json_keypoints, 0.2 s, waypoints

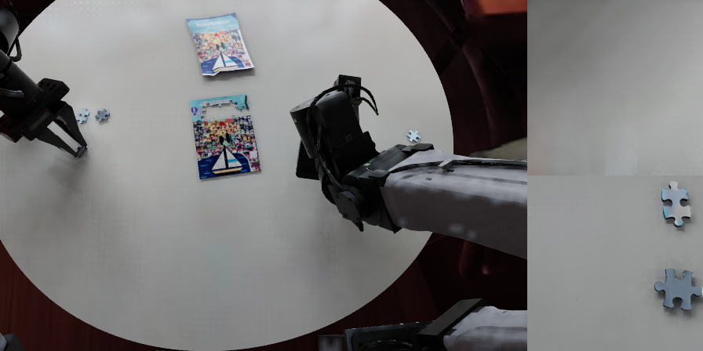R 314 -163 16, 63 -16 -76, -22 -98 2, 18. L 342 238 17, -29 -38 -88, 81 -59 -2, 18. Camera 49 -6 545, 38 -8 -92, -9 -99 5
{"right": {"points": [237.6, -143.8, 107.2, 317.8, -143.8, 15.9, 309.5, -181.2, 16.6]}, "left": {"points": [376.8, 283.1, 123.0, 357.1, 226.7, 17.1, 326.0, 249.4, 17.8]}}

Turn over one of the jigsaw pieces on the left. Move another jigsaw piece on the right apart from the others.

{"right": {"points": [237.6, -143.8, 107.2, 317.6, -145.0, 15.9, 309.7, -180.1, 16.6]}, "left": {"points": [380.6, 284.1, 124.5, 361.9, 230.2, 17.5, 333.0, 250.8, 18.0]}}
